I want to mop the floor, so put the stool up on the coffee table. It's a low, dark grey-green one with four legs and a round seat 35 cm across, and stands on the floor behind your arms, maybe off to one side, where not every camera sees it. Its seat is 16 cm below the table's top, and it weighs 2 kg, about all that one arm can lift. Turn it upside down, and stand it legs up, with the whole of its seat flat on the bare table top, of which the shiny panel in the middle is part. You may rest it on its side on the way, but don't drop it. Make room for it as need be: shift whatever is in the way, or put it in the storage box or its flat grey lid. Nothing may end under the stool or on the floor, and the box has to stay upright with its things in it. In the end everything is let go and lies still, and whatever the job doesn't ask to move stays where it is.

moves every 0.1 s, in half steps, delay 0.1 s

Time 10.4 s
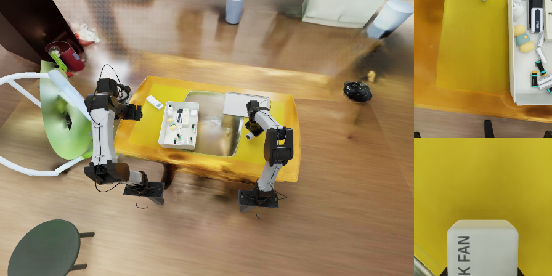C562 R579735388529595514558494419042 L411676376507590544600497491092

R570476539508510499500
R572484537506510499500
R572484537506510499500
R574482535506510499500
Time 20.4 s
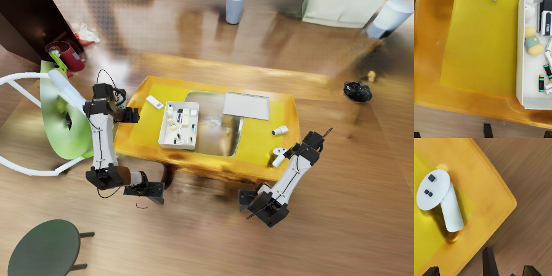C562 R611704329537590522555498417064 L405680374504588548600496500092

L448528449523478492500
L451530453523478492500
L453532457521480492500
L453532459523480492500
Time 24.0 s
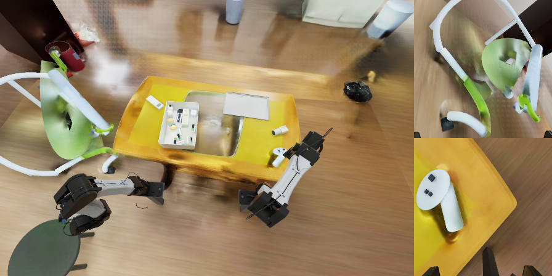C562 R611704329537590522555498417064 L336744289420520557526427563092

L498544438532488495500
L500544438532488495500
L502546438532488495500
L504546437530488495500
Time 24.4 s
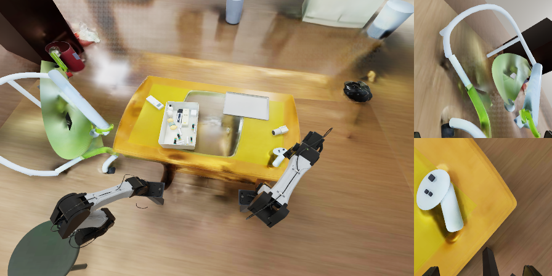C562 R611704329537590522555498417064 L335753278415515551519419555092

L506548437531488493500
L506548437529488493500
L506546437530488495500
L506548437528486495500
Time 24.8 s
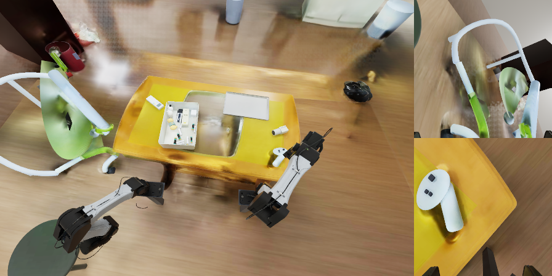C562 R611704329537590522555498417064 L335762266411512545512412546092

L508550439531486493500
L508552439533486493500
L508552437531486493500
L508554437533486491500
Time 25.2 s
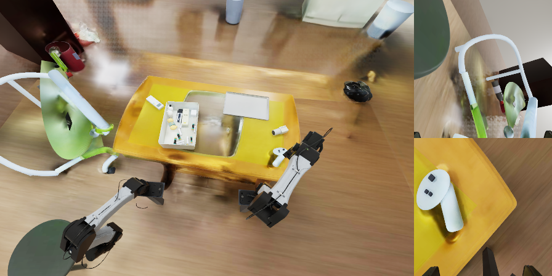C562 R611704329537590522555498417064 L336770255407509537506407537092

L508554437531484491500
L508554437529482493500
L510556437529480493500
L509560433531478491500
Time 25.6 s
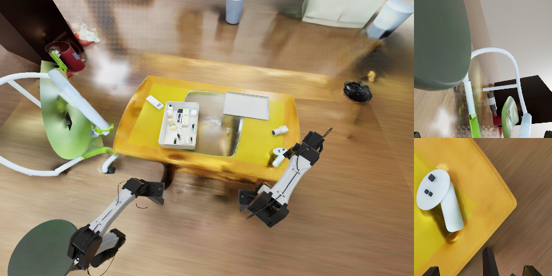C562 R611704329537590522555498417064 L336779244405507530500403525092

L507556431529476489500
L505540449521480492500
L504536457519482492500
L504536461517484494500
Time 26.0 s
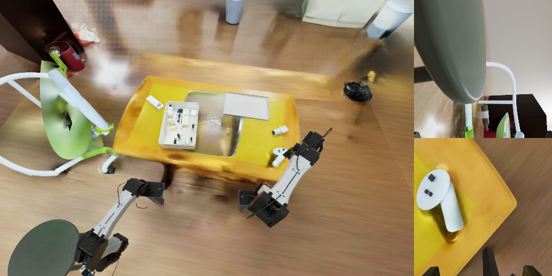C562 R611704329537590522555498417064 L337786236403508521495401513092

L506536459516484494500
L506534463514484495500
L505524473512488495500
L504522477510490495500
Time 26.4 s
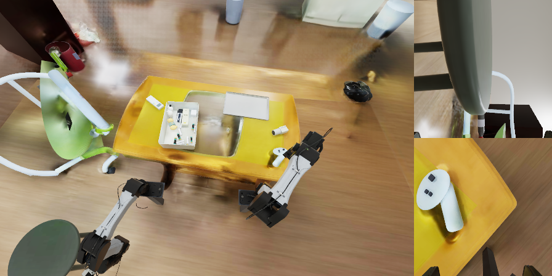C562 R611704329537590522555498417064 L337791231402509516492401507092

L504522477508490497500
L506522477506490497500
L508524479508490497500
L506518481506492497500
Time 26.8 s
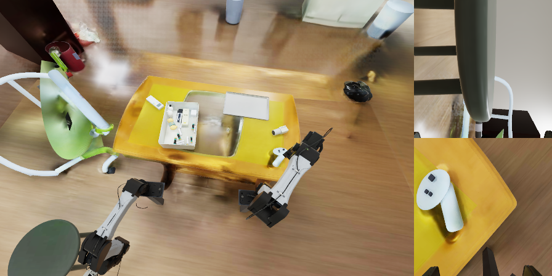C562 R611704329537590522555498417064 L337793228401510513490401504092

L506518481506492497500
L504518483506492497500
L505518487506492497500
L505514491506494497500
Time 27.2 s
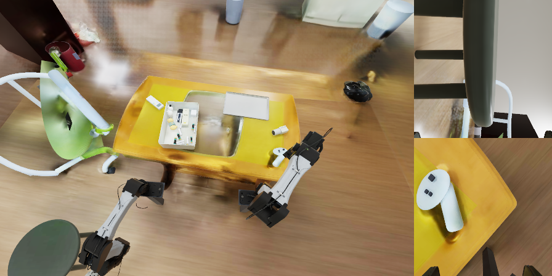C562 R611704329537590522555498417064 L337794226401510511490401502092

L505512493504496498500
L505510493
L505508493
L505508491
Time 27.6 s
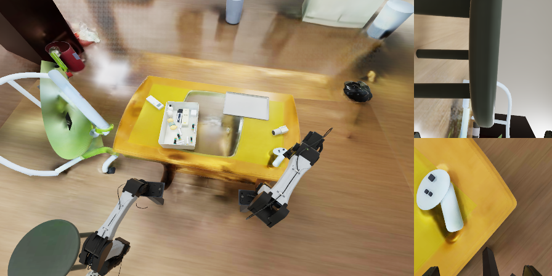C562 R611704329537590522555498417064 L338795226401511511489401500092

L505508491
L505506491
L505506493
L505508493
L503506494
L503506494
L505506493
L505506493
L477508492500496502500
L451508491
L433510491502496504500
L421512498506496503500
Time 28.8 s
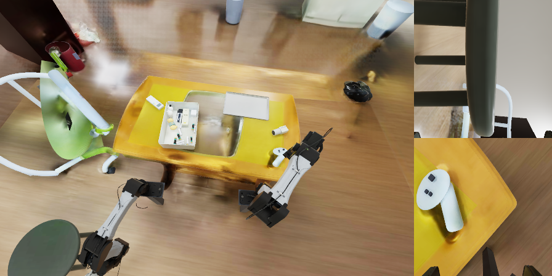C562 R611704329537590522555498417064 L334795224401509509491400502092

L421512498506494503492
L427514495508492501492
L449512493506492501500
L457510494506492501488
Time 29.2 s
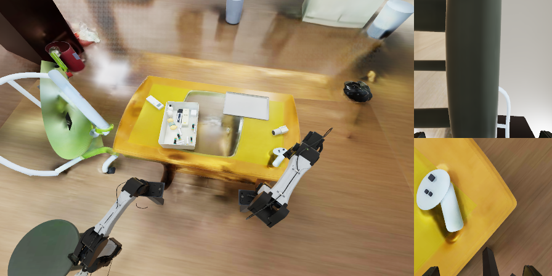C562 R611704329537590522555498417064 L321795225401507511493400502085

L463512496506492501488
L462512498504494502494
L464510500
L476510498
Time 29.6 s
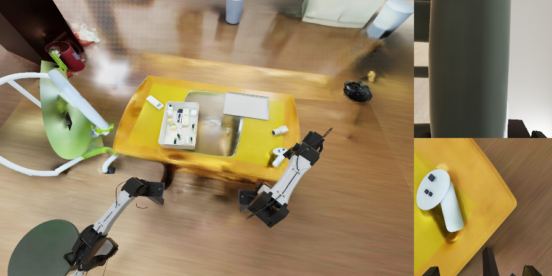C562 R611704329537590522555498417064 L315796225401506510494400501073

L482510498502496500493
L482512498502496500493
L480514500
L478514502
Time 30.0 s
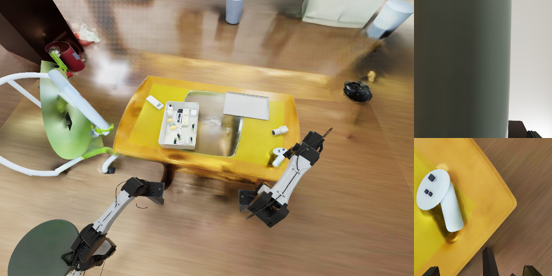C562 R611704329537590522555498417064 L312795225401505509495400501066

L484512504
L486510501
L488512501504496500500
L490510501502496502460
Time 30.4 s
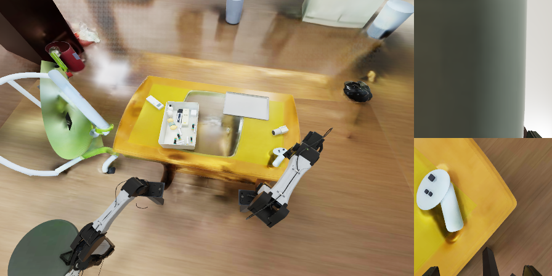C562 R611704329537590522555498417064 L309796225401505509495400501066

L492512501504496500460
L496510500502498500460
L494504501502498500469
L494504501504500500470
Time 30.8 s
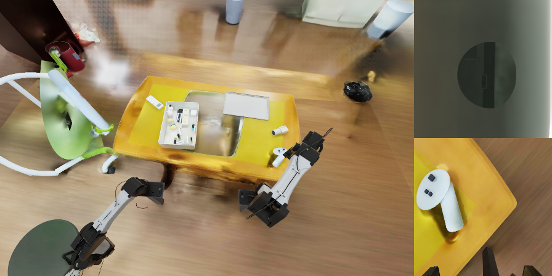C562 R611704329537590522555498417064 L309797225400505508495400501031

L494504501504500500470
L494504503
L494504503
L494506503
L494504501
L494504503
L494504503
L494504503
L494504503
L494504501
L494504501
L496506502
L496506502
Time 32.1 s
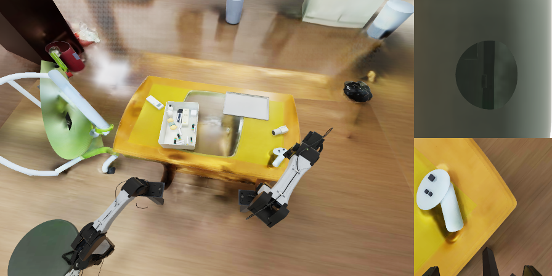C562 R611704329537590522555498417064 L309796225400505508496400501031

L496506502
L496500500
L496488498
L496468496502502500490
L495440494502504502490
L497408492500506502490
L501372488500508504490
L501338488499514508490
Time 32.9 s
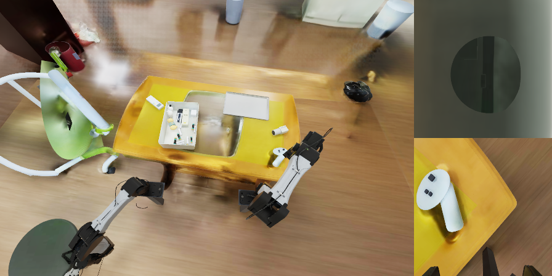C562 R611704329537590522555498417064 L309795226401507507493400501030

L503302488497516512490
L507268487494518519490
L500288480488518523490
L500258484479522530490
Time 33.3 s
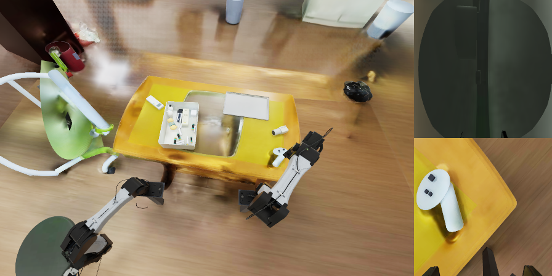C562 R611704329537590522556498417064 L314787230401515508485402491030

L488270481471524533490
L480280482465526536490
L469292475458528541490
L467296477456530541490
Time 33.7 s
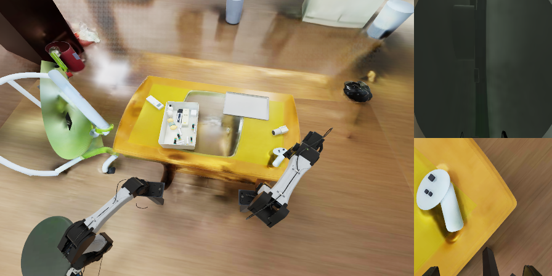C562 R611704329537590522556498417064 L317783231402518507481404481030

L467296475456530541490
L467296477456528541490
L467296477454530541490
L467296477456530541490
L467296475454530541490
L467296475454530541490
L467296475454530541490
L467296475454530541490
L467296477454530541490
L467298477454530541490
L483256496454532541490
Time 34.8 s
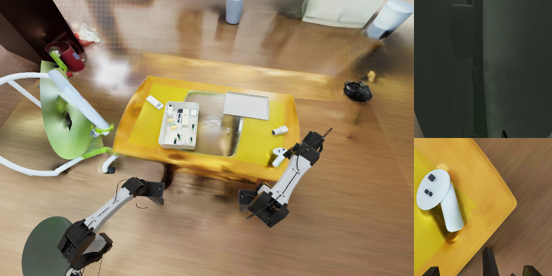C562 R611704329537590522555498417064 L317782230402517507482404480030

L482260500452532539490
L476270500452534541490
L465294496448534542490
L488268519450536539490
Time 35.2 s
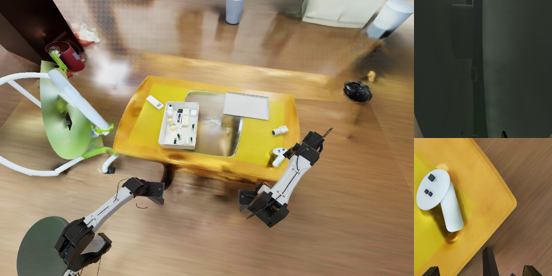C562 R611704329537590522555498417064 L319773230401515507484403481030

L492284521455534535490
L490298517455534535490
L499270532450536537490
L501286526451532535490
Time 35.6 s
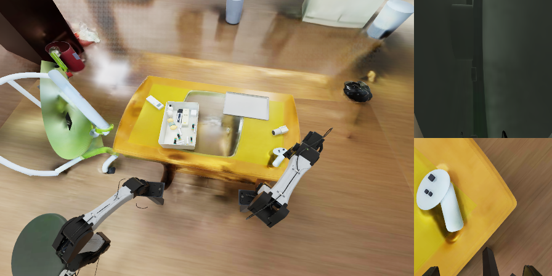C562 R611704329537590522555498417064 L320765233401513510485403481030

L519260548451534535490
L508284537450534537490
L528272559449536535490
L542272580449538535490
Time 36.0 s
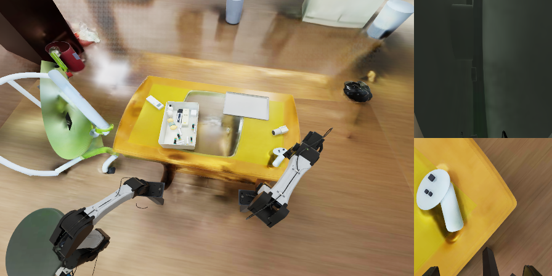C562 R611704329537590522556498417064 L324751237401511513487402483030

L537302571453534533490
L543308586451538533490
L549322600453538531490
L564330616455534529490
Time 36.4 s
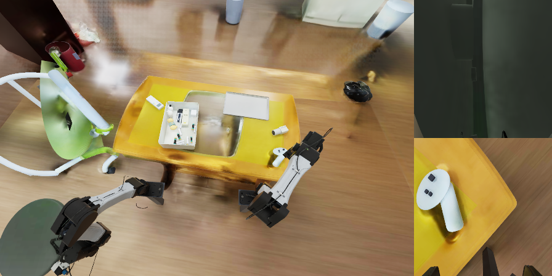C562 R611704329537590522556498417064 L331735245402507517491401487030

L566346618455536529490
L562364614455536529490
L555386603457532527490
L547406586462528522490
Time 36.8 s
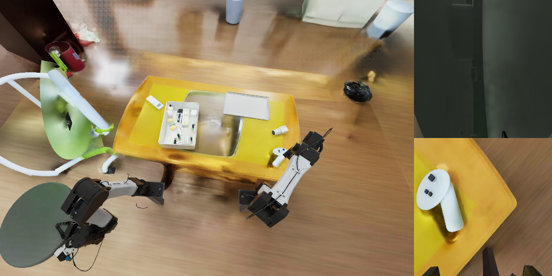C562 R611704329537590522556498417064 L340721261403503525495400492030

L537424567466522520490
L525438544468514517490
L514448523470508517490
L507454507469504515490
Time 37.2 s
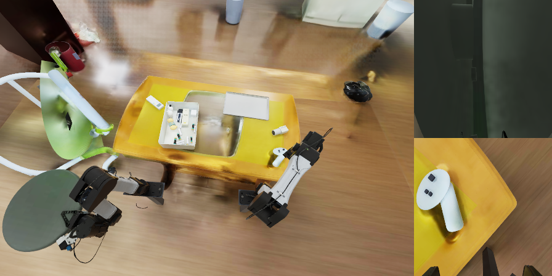C562 R611704329537590522556498417064 L345716271406500535498400496030

L504456500471500515490
L504456498471500515490
L502454498468500517490
L502456498470500517490
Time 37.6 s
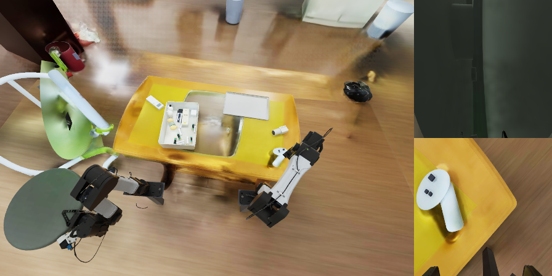C562 R611704329537590522555498417064 L346716271406500535498400495030

L502456500470500517490
L502460500473500515490
L502466500477502512490
L502466500477502512490
